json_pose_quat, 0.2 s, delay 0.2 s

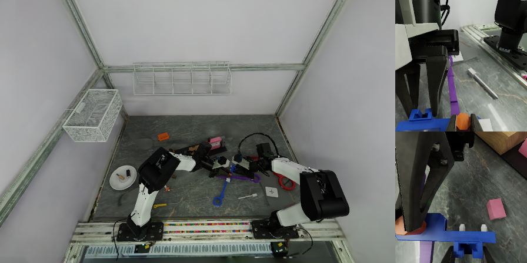R 276 -168 68, 20 68 -71, 96 -29 -1, 26. L 241 -115 92, -34 -90 -26, -93 36 -1, 14. Camera -114 58 871, 64 -2 -77, -2 -100 1
{"right": {"position": [0.276, -0.168, 0.068], "rotation": [0.230, -0.742, -0.552, -0.303], "gripper": 0.026}, "left": {"position": [0.241, -0.115, 0.092], "rotation": [0.497, 0.447, -0.656, 0.350], "gripper": 0.014}}

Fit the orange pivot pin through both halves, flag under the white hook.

{"right": {"position": [0.275, -0.166, 0.070], "rotation": [0.234, -0.734, -0.560, -0.305], "gripper": 0.014}, "left": {"position": [0.239, -0.114, 0.092], "rotation": [0.502, 0.449, -0.654, 0.345], "gripper": 0.029}}
